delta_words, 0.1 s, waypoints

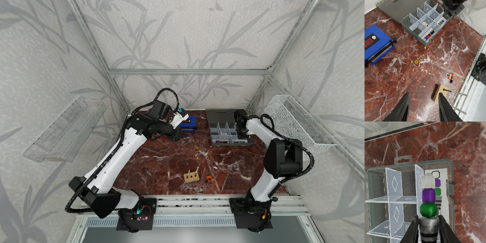R 419 693 438, 44 88 19, -5 23 -97, 24. L -5 498 328, 64 72 26, 57 -23 -79, 36. Camera 798, -1 77 63, 100 1 0

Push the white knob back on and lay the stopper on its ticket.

R right 3 near 2 tipnear 1 close 24 L near 1 tipaway 0 open 1
